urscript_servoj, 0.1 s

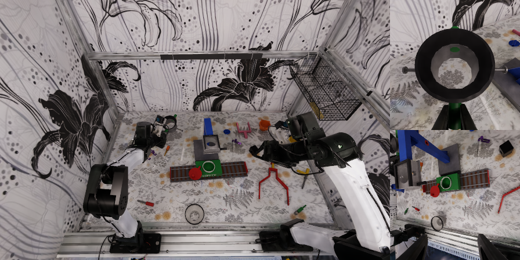R joints 19 68 92 -84 -16 30, 215 -186 329, 38 40 -83, -4 -89 -45, 63. L joints -4 95 55 8 18 12, 463 215 161, 78 -36 -52, -45 -89 -5, 14. Camera -129 58 897, 64 0 -77, -1 -100 -1
servoj([0.3322, 1.1955, 1.6120, -1.4602, -0.2725, 0.5194]) # right
rq_move(78) # right
servoj([-0.0665, 1.6667, 0.9651, 0.1336, 0.3128, 0.2015]) # left
rq_move(216) # left

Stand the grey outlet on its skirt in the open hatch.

servoj([0.3626, 1.2387, 1.6641, -1.4653, -0.4274, 0.6740]) # right
rq_move(88) # right
servoj([-0.0639, 1.5494, 0.8463, 0.2918, 0.4522, 0.2990]) # left
rq_move(255) # left
